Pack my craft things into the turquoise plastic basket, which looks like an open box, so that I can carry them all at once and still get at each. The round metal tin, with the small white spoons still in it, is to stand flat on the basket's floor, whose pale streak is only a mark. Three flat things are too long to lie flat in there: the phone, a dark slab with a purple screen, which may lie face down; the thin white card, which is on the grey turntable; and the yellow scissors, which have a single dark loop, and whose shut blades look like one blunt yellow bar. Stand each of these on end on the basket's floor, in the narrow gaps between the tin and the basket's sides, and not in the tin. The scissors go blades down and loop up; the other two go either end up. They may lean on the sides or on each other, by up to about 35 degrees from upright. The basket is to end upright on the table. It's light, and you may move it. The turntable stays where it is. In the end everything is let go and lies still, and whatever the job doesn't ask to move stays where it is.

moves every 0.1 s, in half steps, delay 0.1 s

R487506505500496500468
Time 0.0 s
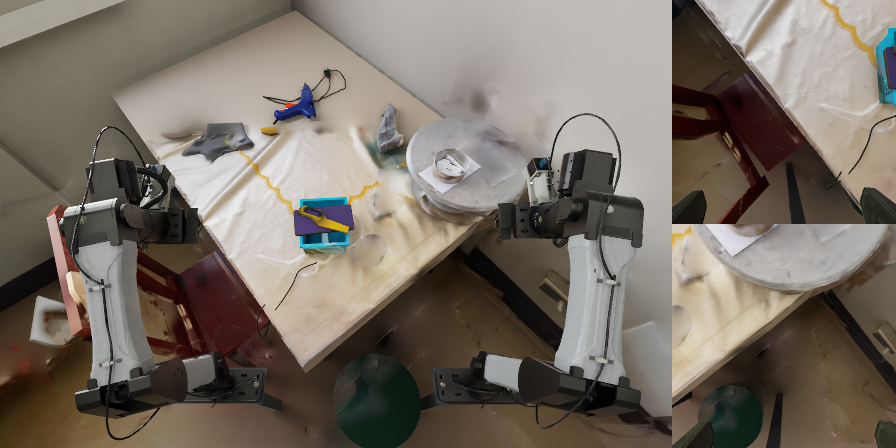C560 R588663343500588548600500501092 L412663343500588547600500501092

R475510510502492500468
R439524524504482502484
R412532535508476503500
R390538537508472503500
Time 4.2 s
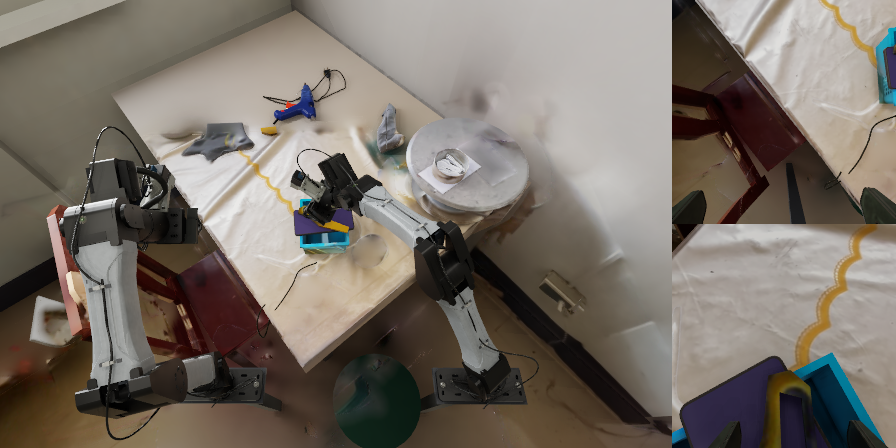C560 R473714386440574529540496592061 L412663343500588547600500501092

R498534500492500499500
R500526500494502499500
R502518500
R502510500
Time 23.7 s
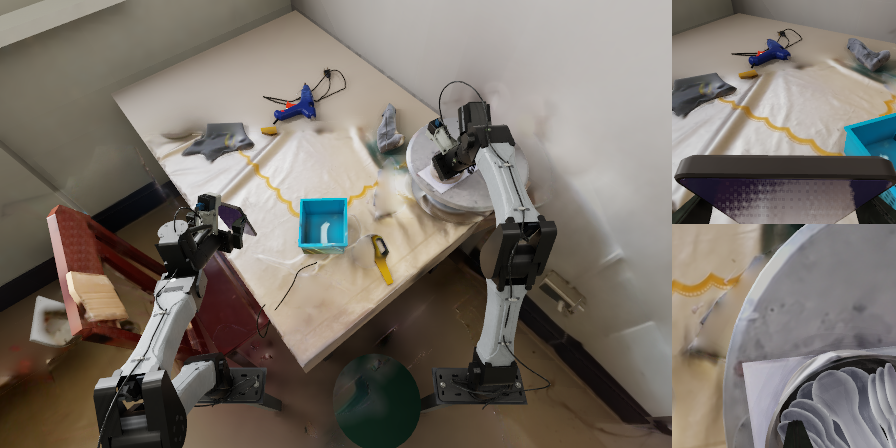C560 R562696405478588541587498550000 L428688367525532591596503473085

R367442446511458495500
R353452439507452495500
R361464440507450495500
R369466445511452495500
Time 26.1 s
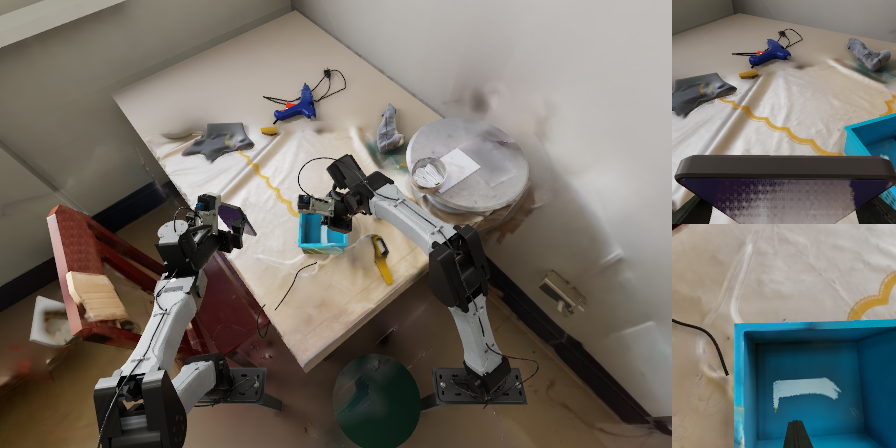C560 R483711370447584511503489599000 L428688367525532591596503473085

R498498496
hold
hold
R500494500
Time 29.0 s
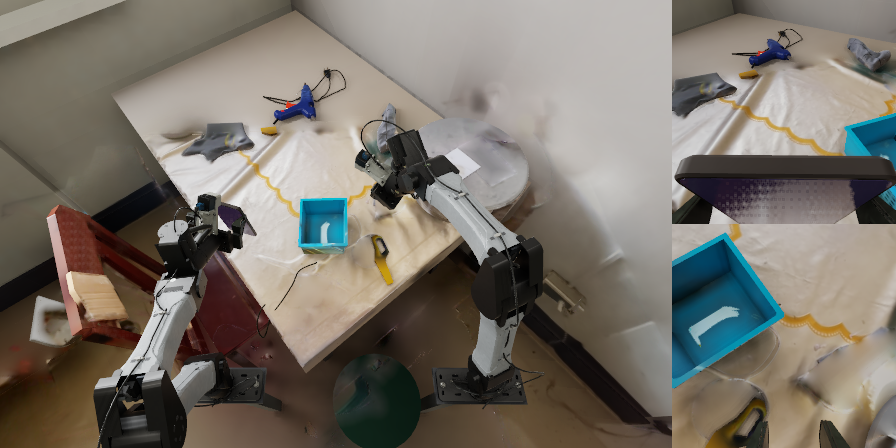C560 R525693387466583543564487575030 L428688367525532591596503473085

R623462555508560501500
R610466549508552501500
R579472538508540499500
R557472530508530499500
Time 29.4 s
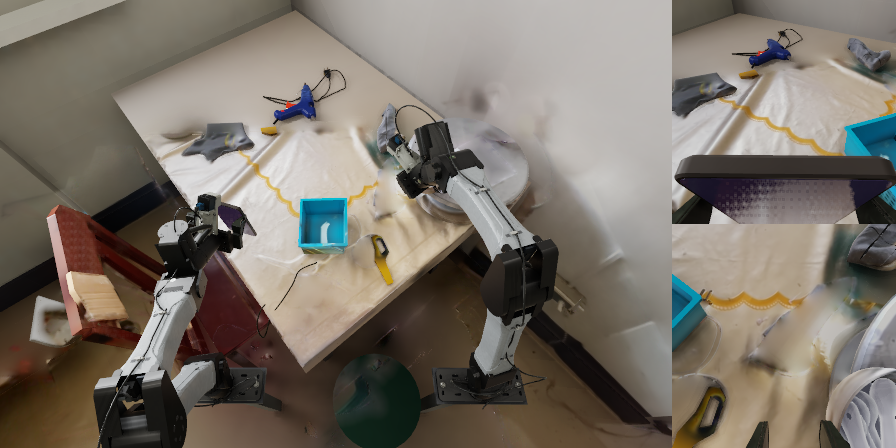C560 R541691393479583551582486556030 L428688367525532591596503473085

R534474522508520499500
R524474519508514501500
R520476516508510501500
R518476516508508499500
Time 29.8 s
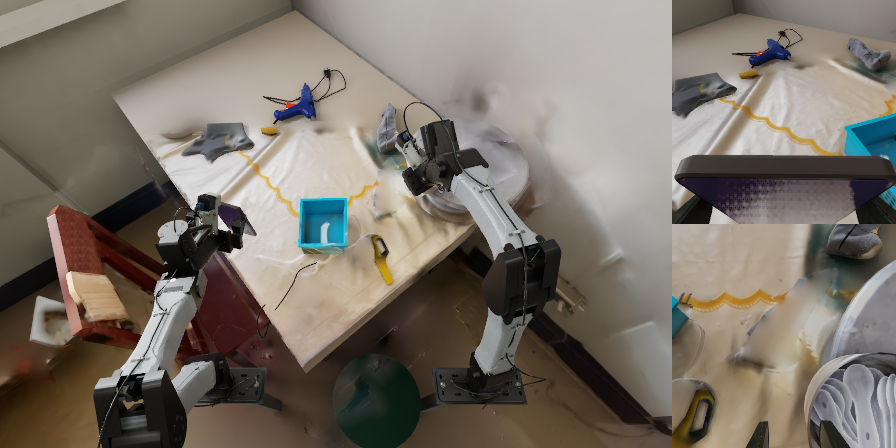C560 R543691394481583552584487552030 L428688367525532591596503473085

R517476516508508499500
R517476516506508499500
R515478514506506499500
R511488509
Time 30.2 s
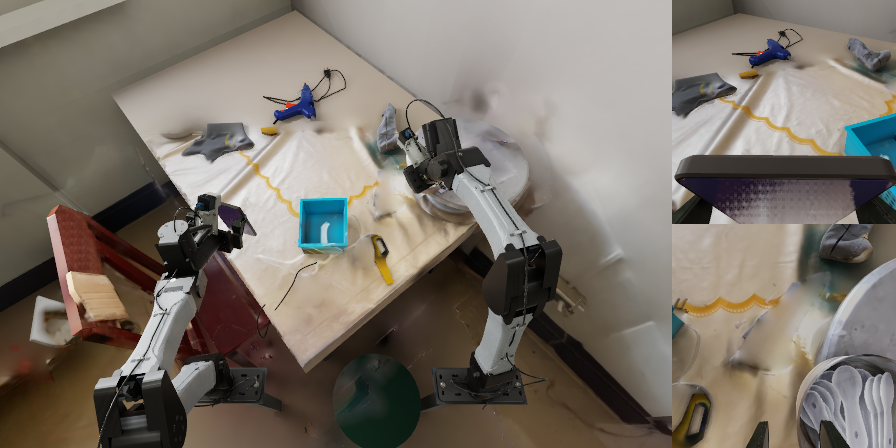C560 R545688396482581555585485550030 L428688367525532591596503473085

R504502500
hold
hold
hold
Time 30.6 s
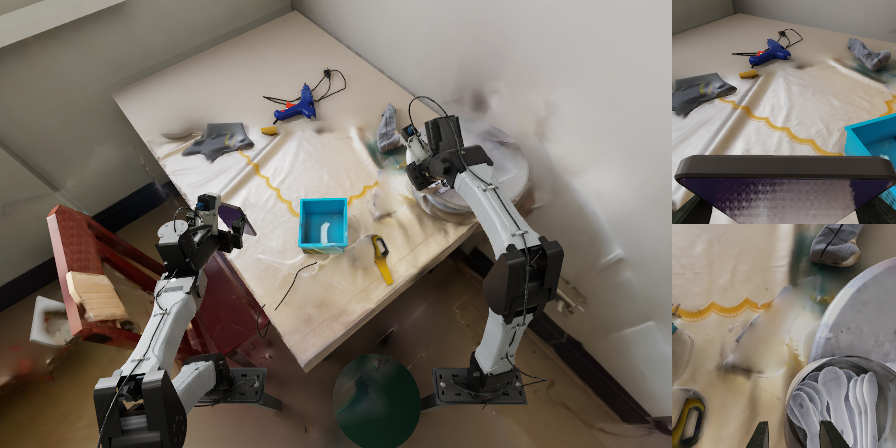C560 R545688396483581556586484549030 L428688367525532591596503473085

hold
R500508500498500500493
R500512502498500498493
R504526504494500495500
R505542507491500493500
R503554506489498493500
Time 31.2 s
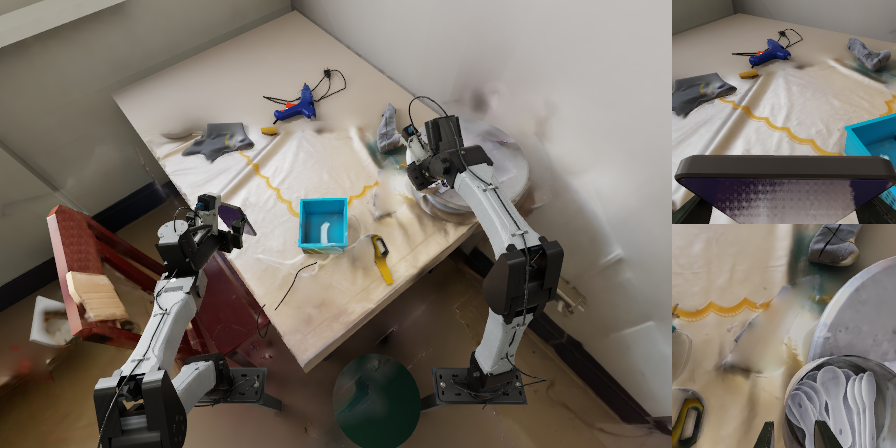C560 R546688396484581556586484548024 L428688367525532591596503473085

R501568506485496492500
R500568504485496492500
R500562502485496492500
R502552500487496493500
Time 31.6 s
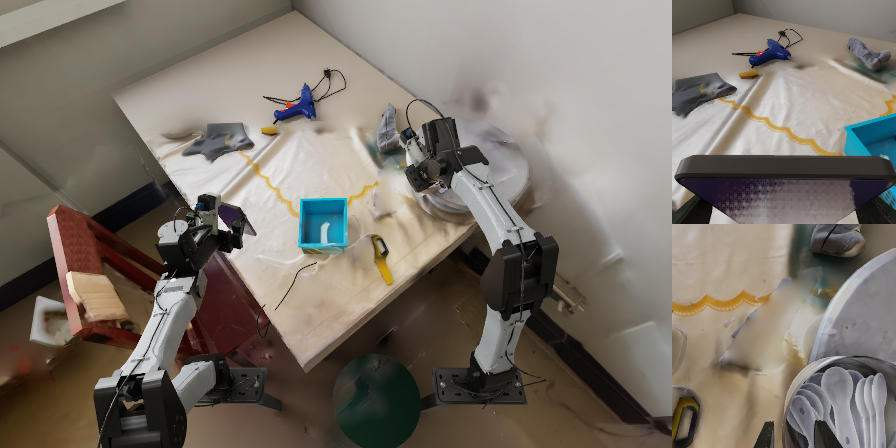C560 R546693397486584553586484549024 L428688367525532591596503473085

R500546500488496495500
R500538502490496495500
R500534502492496495500
R500532502492496495477
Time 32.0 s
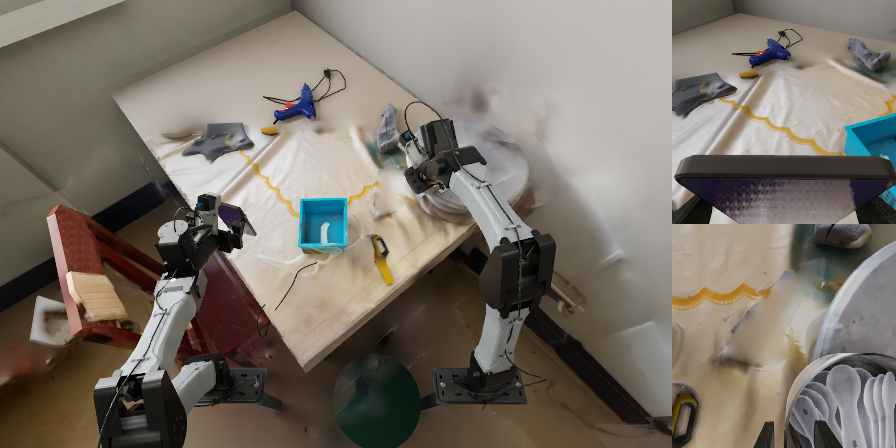C560 R546694396486585551585484549024 L428688367525532591596503473085

R500532502492496495477
R500532504492498495493
R500532502494498497500
R500530498494498497500
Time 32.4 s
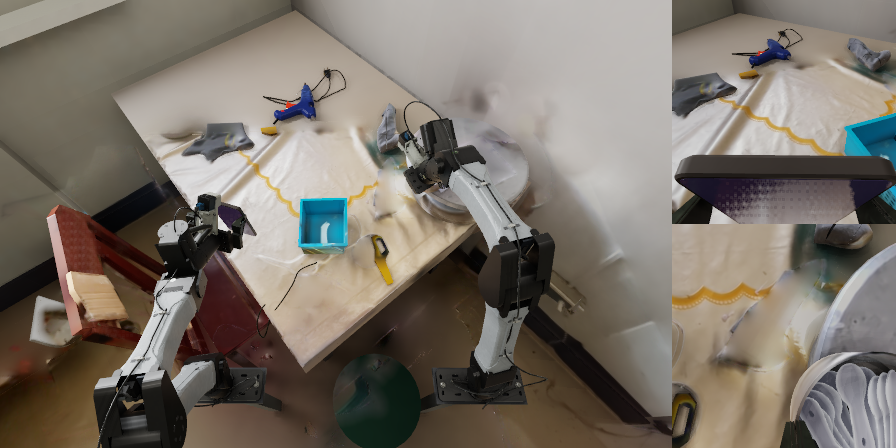C560 R546694397486585551585483550002 L428688367525532591596503473085

R500530496492500497500
R501530494492500497499
R501528494492500499499
R501526494492500499499
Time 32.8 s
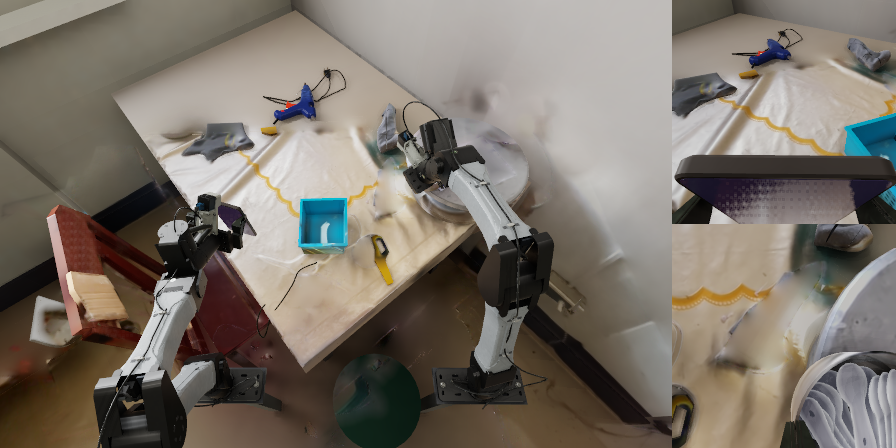C560 R546695398486585552584483551002 L428688367525532591596503473085

R501526494492502499499
R501526494492502499499
R501526494492502499499
R501526494492502499499
R501526494492502499499
R500518496496500500499
R500508500498500500499
R500510500498500500519
R500510498498500500519
R500508498500500500513
R500492496
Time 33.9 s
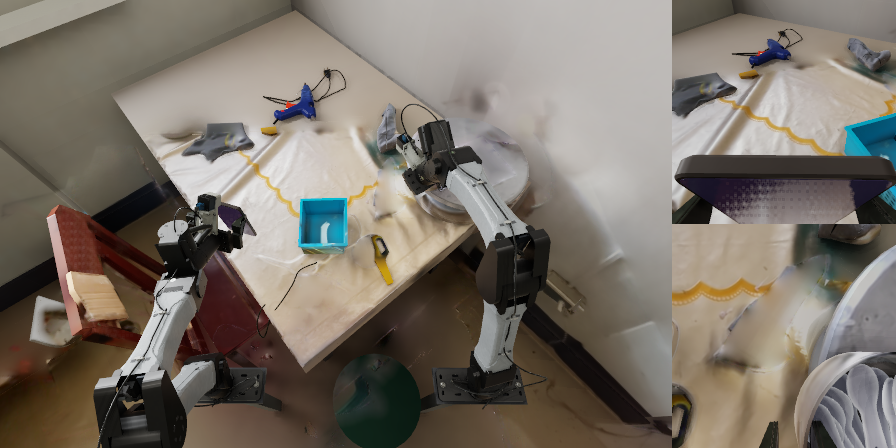C560 R546699398487586549584484552020 L428688367525532591596503473085

R498484500506500503500
R498484502506500503500
R498484502506500503500
R498486504506500503500
R498488504506500503500
R498486502506500503500
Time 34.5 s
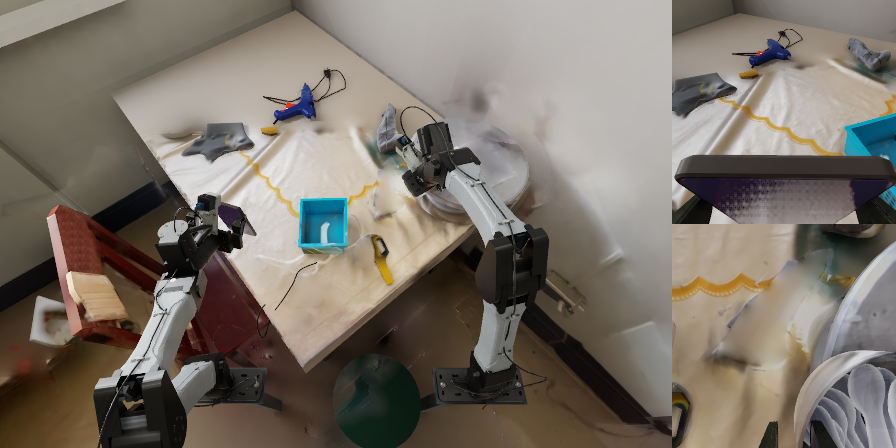C560 R546700398487586549584483552020 L428688367525532591596503473085

R498486500506500503500
R498486500
R498486500
R498486496
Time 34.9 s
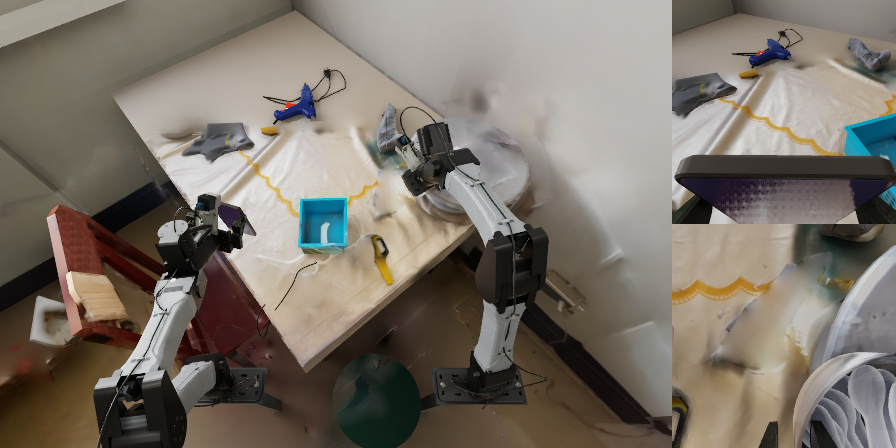C560 R546700399487586550584483551020 L428688367525532591596503473085

R500486496
R501486494
R500486496
R500486498
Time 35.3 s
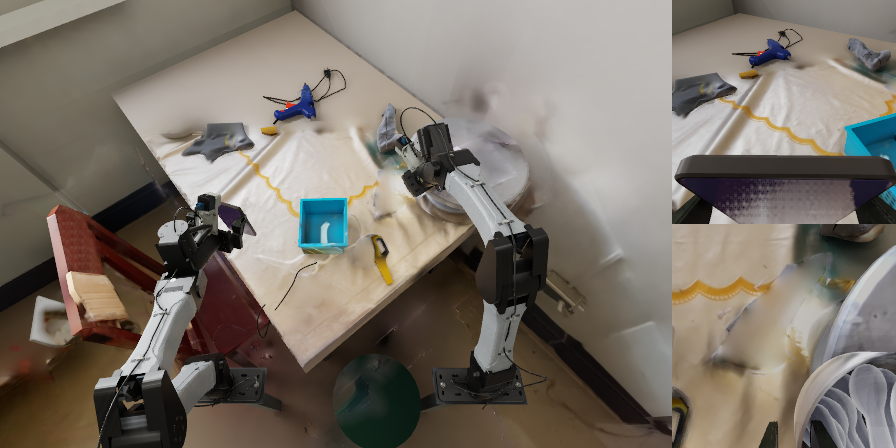C560 R546700398487586550584483551020 L428688367525532591596503473085

R500486500
R500486500
R500486500
R500488500
R500490500
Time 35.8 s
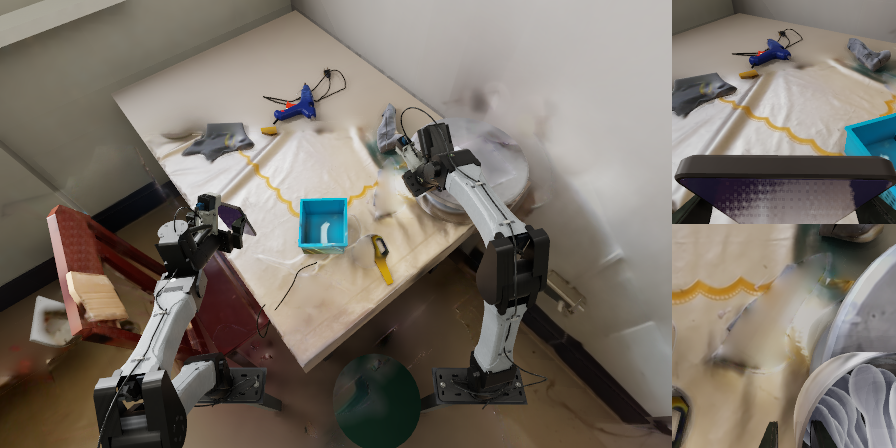C560 R546699398487585550584483551020 L428688367525532591596503473085

R500494500
hold
hold
hold
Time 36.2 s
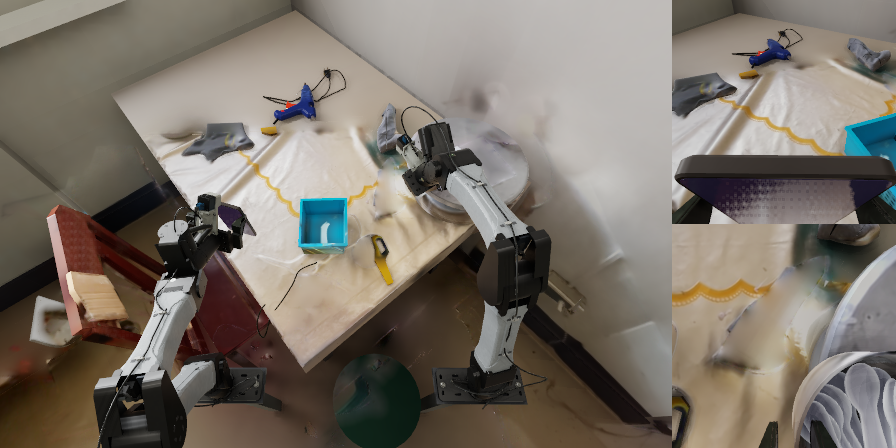C560 R546698398487585551584483551020 L428688367525532591596503473085

hold
R500500502500500500480
R500498500500500500480
R500500502500500500495
hold
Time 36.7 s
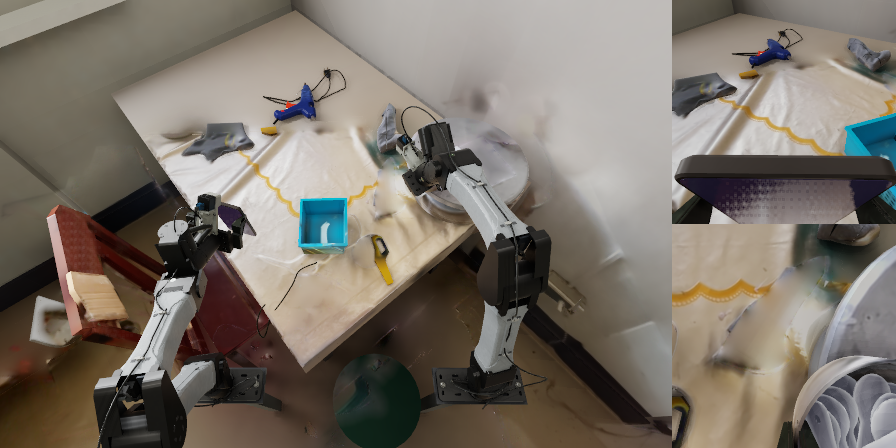C560 R546698398486585551584483551005 L428688367525532591596503473085

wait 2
R500490502502500500497
R500482502504500502497
R488464495510498501497
R479446490514496501497
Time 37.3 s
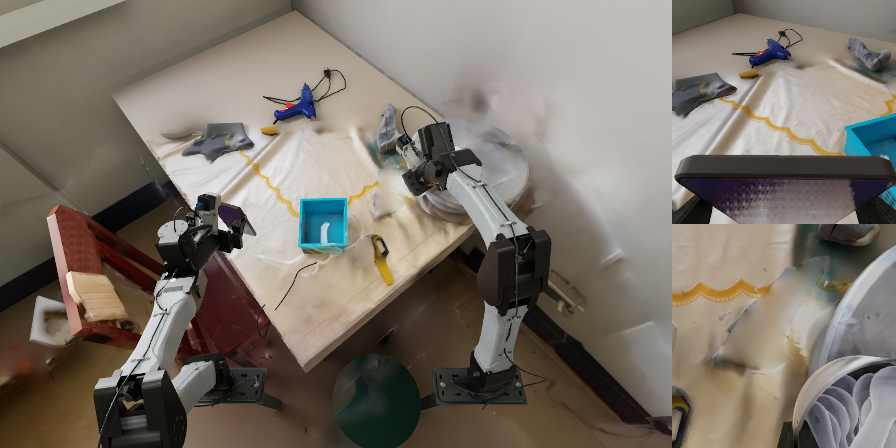C560 R546698398486585551584483551005 L428688367525532591596503473085

R443454468513484495497
R405474446507474491497
R372504433499462488497
R368526430495458485497
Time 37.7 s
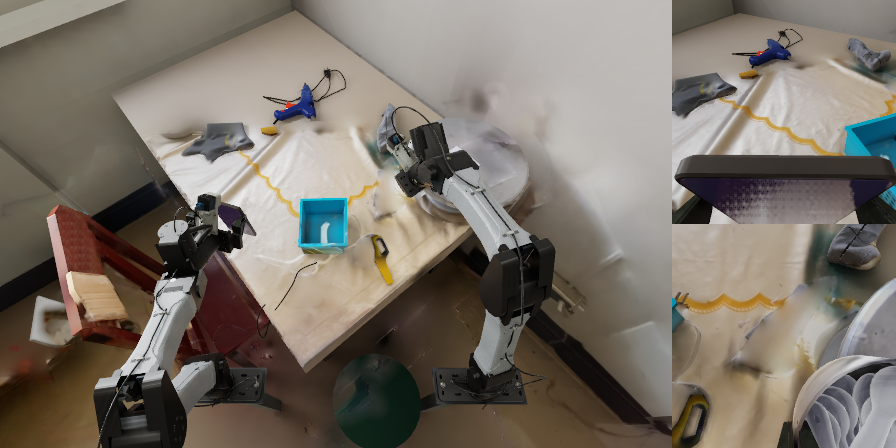C560 R533692391482583553577479560005 L428688367525532591596503473085

R376538435495452487497
R379546440495446491497
R375556445494436497497
R367568448492426503497
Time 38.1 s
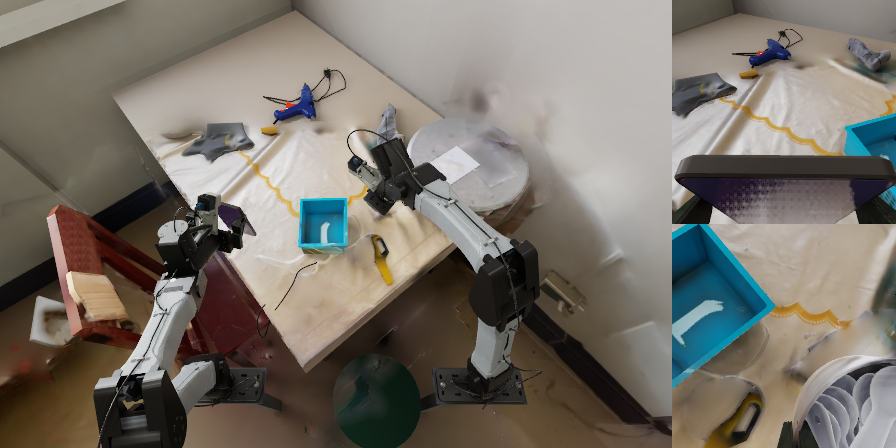C560 R514694381472584547558476578005 L428688367525532591596503473085

R363586448485420505497
R363596446483416506497
R374576455487424511497
R383550462492432515497
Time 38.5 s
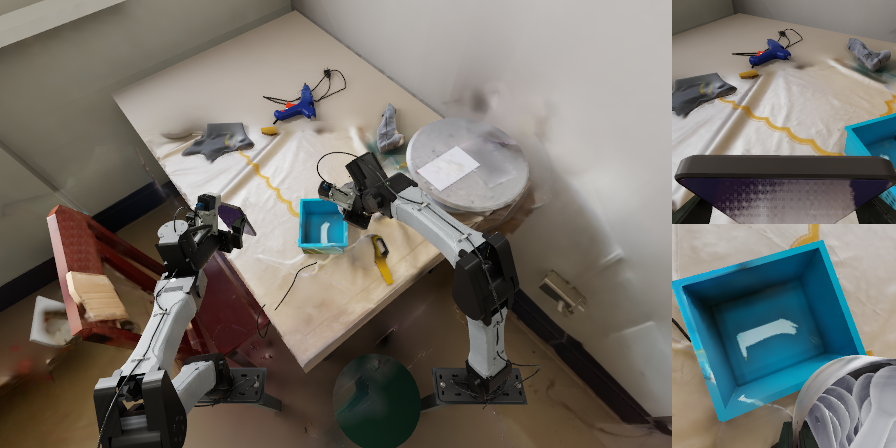C560 R496708373457587526525484595005 L428688367525532591596503473085

R408524475496448516497
R430516481497460512497
R455514487497474508497
R469514491497484506497
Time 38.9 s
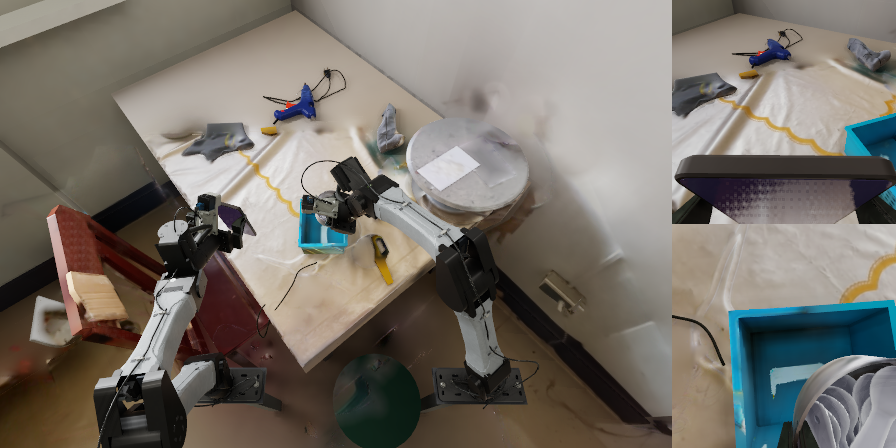C560 R486710370448584516507486599005 L428688368525532591596503473085

R477514492498490504497
R477514494496492504497
R479514494496492504497
R479514494496492504497
